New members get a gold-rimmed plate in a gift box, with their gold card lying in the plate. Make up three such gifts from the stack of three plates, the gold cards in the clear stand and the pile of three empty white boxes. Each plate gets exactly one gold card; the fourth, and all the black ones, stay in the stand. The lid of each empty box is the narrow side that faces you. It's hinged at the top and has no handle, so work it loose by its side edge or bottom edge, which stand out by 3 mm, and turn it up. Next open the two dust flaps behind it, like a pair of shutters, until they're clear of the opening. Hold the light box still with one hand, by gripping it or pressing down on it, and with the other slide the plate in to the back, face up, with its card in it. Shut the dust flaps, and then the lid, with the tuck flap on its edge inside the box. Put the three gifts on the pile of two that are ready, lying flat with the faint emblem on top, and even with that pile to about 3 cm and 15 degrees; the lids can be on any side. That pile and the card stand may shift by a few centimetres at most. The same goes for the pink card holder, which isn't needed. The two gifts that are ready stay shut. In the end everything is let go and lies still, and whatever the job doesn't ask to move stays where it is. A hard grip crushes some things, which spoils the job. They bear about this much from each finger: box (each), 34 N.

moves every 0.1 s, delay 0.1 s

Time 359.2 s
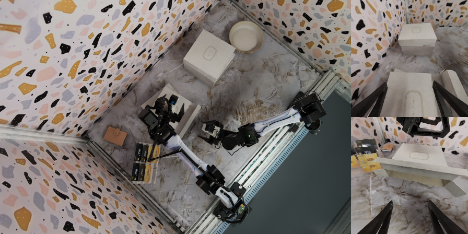C581 R533768281418548530535501594069 L501746313538545581588509454090

R515495518501507498500 L501501501
R513496516501506498500 L500506501
R512496513501505499500 L500507501
R511496512501504499500 L500508500
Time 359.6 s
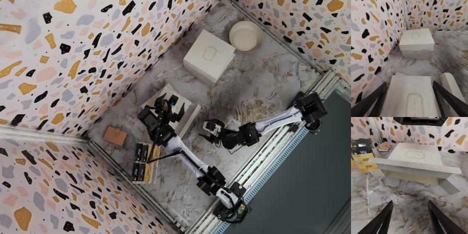C581 R534768283419549532537500593069 L501744313539543582588510453090

R511495512501504499500 L500508500
R511495512501503499500 L500509500
R508495510501503499500 L500507500
R504497506 L500506500
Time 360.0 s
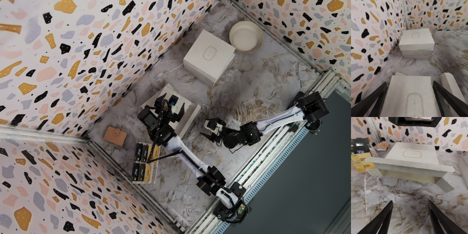C581 R536767285420549534539500592069 L501744313539543582588509453090

R502500503 L500505500
R501502501 L500505500
L499504500
L499502501
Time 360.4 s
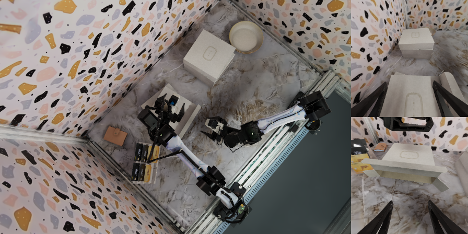C581 R537767286421549535540499592069 L501745313539543581588508453090

L499502501
L499502501
hold
L499502501
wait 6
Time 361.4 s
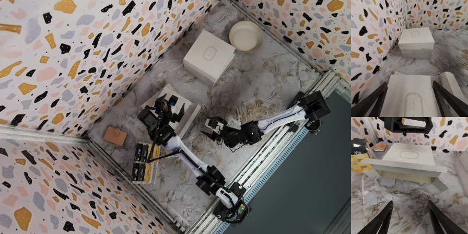C581 R537767286421549535540499592069 L501746313539543581588508453090

hold
hold
hold
hold
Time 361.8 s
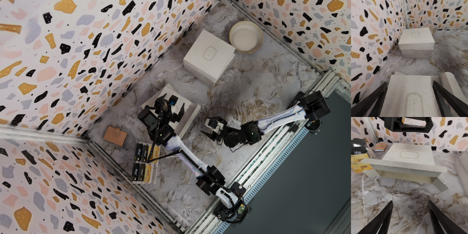C581 R537767286421549535540499592069 L501746313539543581588508453090

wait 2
R510501511502498497460 L497503491495498501460
R519501522505496494460 L494505482490497502460
R526499531506494492470 L492507473487495503460
R518493522504494495491 L493506475489496503464
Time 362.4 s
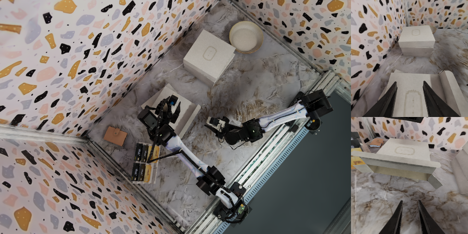C581 R543769293423553537540493592027 L500746311536548580589507455041

R517493519505493494495 L493509472488496503473
R520498519506491492500 L495505470487497504490
R527503526508491489500 L495503466486496505500
R521502521506492491500 L496497472489497505500
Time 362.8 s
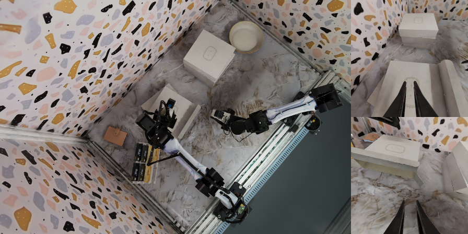C581 R549767302425555537535486593023 L497752304532559574591502459014

R521501519506492491500 L495494470489497505500
R523503520506491489500 L496491469489497506500
R529505527508490487500 L495490466487497507500
R522503520506492490500 L497489471490497506500
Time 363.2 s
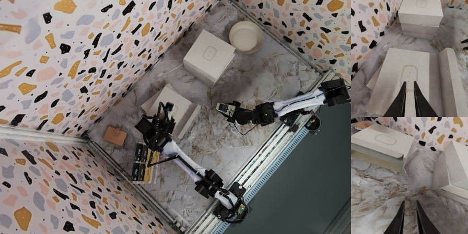C581 R557766311428559537529477593023 L494755297528569567593499462014

R522504519506491490500 L496488470490497507500
R523505519506490489500 L496488468489497507500
R529507527507490487500 L495490464487497507500
R522504519506491490500 L497489470490497506500
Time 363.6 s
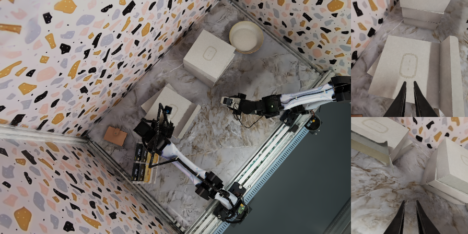C581 R564766320432563538523469592023 L492757290523578559594498466014

R521505517506490489500 L497489469490497506500
R523507518506489488500 L497489467489497506500
R529508526507490487500 L496491463487497506500
R523506518505491489500 L498491469489497505500
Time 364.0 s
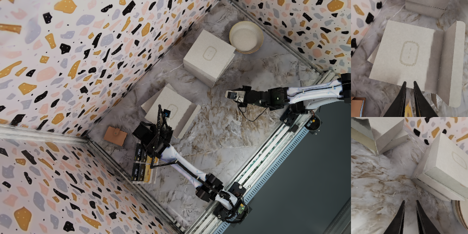C581 R572766330435566539516461591023 L489758283517584551595499469014

R522506516505490489500 L498491468488497505500
R523507518506489488500 L497491467488497506500
R529508526507489486500 L496490463486496506500
R522507517505490489500 L497488469489497506500
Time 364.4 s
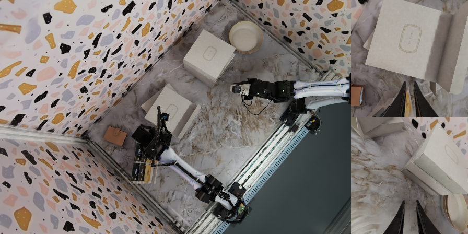C581 R580766339440569541508454589023 L487761276513591540596498473014

R521507515505489489500 L497489467488497506500
R523508516505488488500 L497490467488497506500
R529508524506489487500 L496491463486496506500
R522507516504490489500 L498490468489497505500
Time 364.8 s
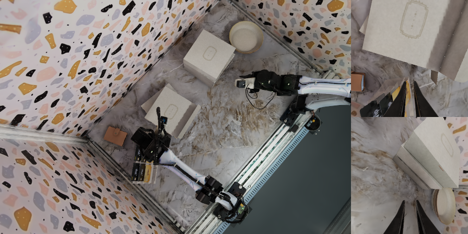C581 R587766348444571543500448585023 L484762269507595530597500477014

R521508514504489489500 L498491466488496504500
R521508516504488488500 L499492465487496504500
R527508524505488487500 L498494461485496504500
R520507516504489489500 L500493466487496504500
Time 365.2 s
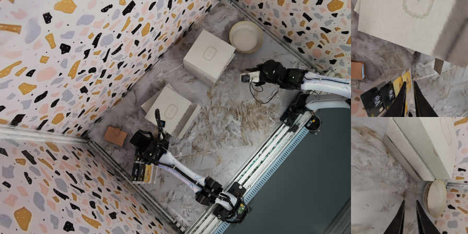C581 R595766358450573546491443582023 L481763262503598519598501480014

R518506514504488489500 L500496466487496503500
R519506516504487489500 L500500465486496503500
R524505524505488489500 L499503463485495502500
R517503517503489491500 L500500468487495502500
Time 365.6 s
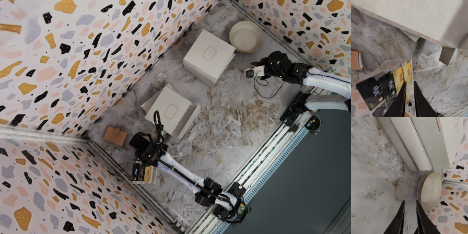C581 R604767366455576548481440577023 L479765255499600508598503483014

R515502515503488491500 L501505475490496500500
R515502518504487490500 L502513482492498498500
R520501527505488490500 L503520485493499497500
R512500520504489492500 L502519488495499497500
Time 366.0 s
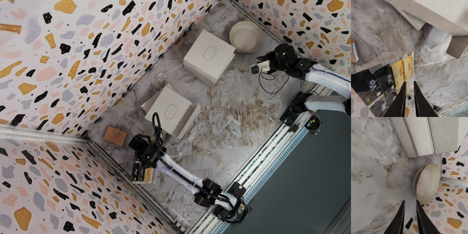C581 R613768374461577550471438573023 L477767251497600502599504485014

R509501520504488492500 L502516489496499497500
R507501521504488493500 L503511490496499497500
R509502525503489493500 L504508490496499497500
R507501524504490494500 L505507491496499497500
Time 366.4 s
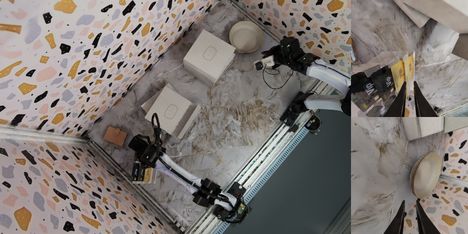C581 R619770381466579551461439569023 L477769251497600502599504485014

R498498515503490497500 L506507491496499497500
R490501511502491500500 L506507491496499497500
R486504509501493501500 L506507492497499497500
R486506510500495502500 L504504493498500497500
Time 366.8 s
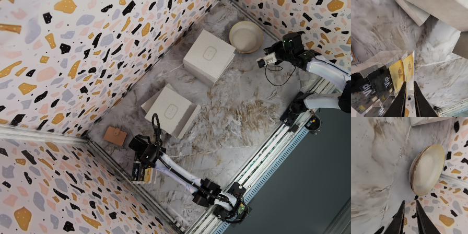C581 R621771385466579551455439565023 L477771250498600500599502485014

R487505510500496502500 L502501496
R487503509501496503500 L501500498
R488503509501497503500
R488503509500497503500
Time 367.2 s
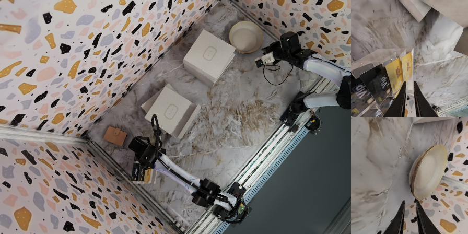C581 R619773387466579551454438564023 L477771248499600499599501486014

R489505508500497502500
R490504506499497502500
R491500505500497502500
R491499504500497502500
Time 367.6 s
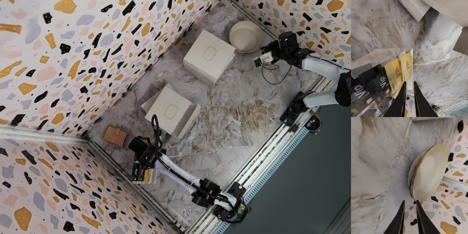C581 R619775388466579551454438564023 L478771248499600498599500486014

R492499503499497502500
R492499502499497502500
R492499502499497502500 L499499501
R493499501 L500499501
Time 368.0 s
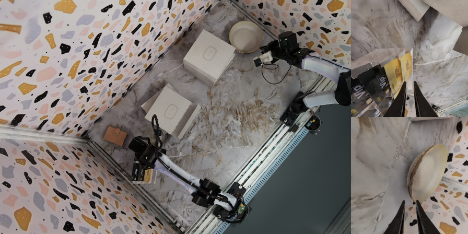C581 R618775389465579551454438563023 L478771248500600498599500486014

R495499501 L500499501
R497499500
hold
hold
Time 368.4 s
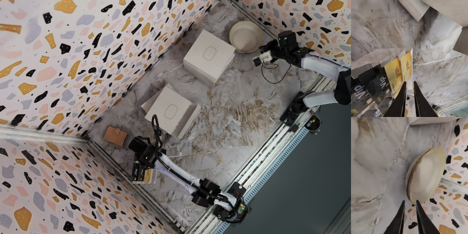C581 R617775389463578550453438563022 L478771248499600498599500486014

hold
hold
R498503501 L495503502
R497505501 L491507502500499501500
R495507502 L487512503
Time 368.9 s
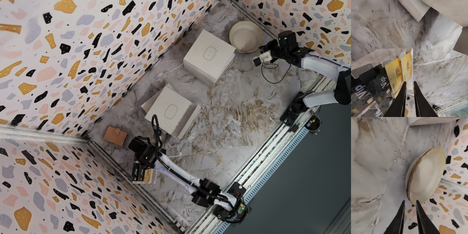C581 R617775389463578550453438563022 L477771249499600499599501486014

R495507502 L487515501
R496505501 L489512500
R497503500 L492506498
R498501499 L494501498
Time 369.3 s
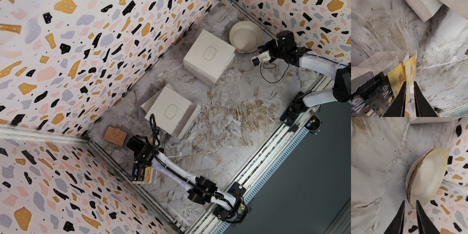C581 R616777390463578550453438563022 L475775249500600498599500486014

R498504500 L495503499
R498506500 L496507499
R497508501 L497510498
R497507501 L499513497
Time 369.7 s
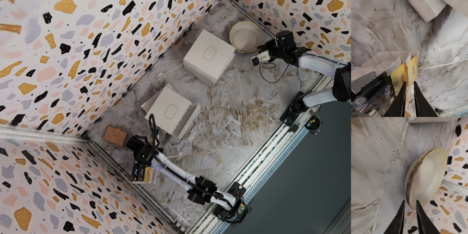C581 R615778391463578550453438563022 L474775250499600499599501486014

R496507502 L500515496
R496506502 L500514496
R497504501 L500511497
R498502501 L500509497
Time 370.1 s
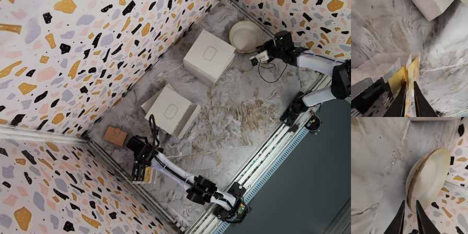C581 R615780392463579549453438563022 L474778250499600499599501486014

L501506497
L501505497
L502505496
L502505496
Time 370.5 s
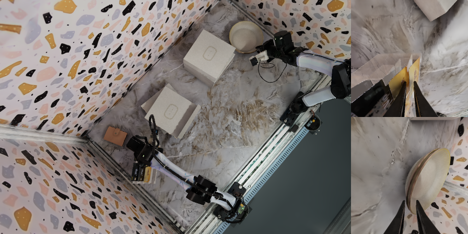C581 R614780392462578550453438562022 L473779250499600499599501486014

L501504497
L500501498
hold
hold
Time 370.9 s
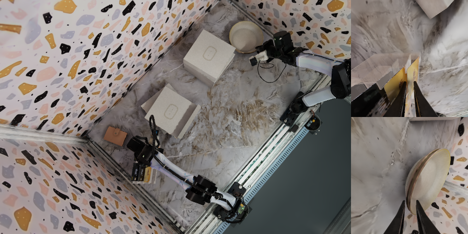C581 R614780392463578550454438563022 L474780249500600498599500486014

hold
hold
hold
R500501499499500500477 L503498499
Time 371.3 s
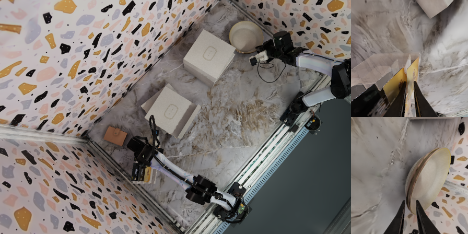C581 R614780392463578550454438563022 L474780249500600498599500486014

R500501498499500500477 L507496498
R500501498499500500492 L510494498
R503502499 L510487500
R503502499 L508483502502499502500
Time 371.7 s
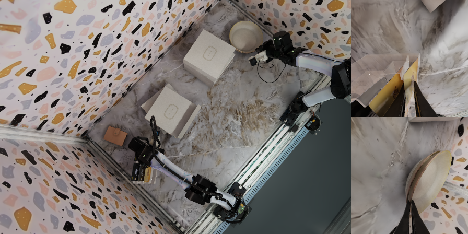C581 R614780392463578550453438563004 L475783248500600497599499486014

R503502499 L507482503
R502495499495501497496 L505484503
R501489499492501494496 L505486503
R501483498488501491496 L505486502
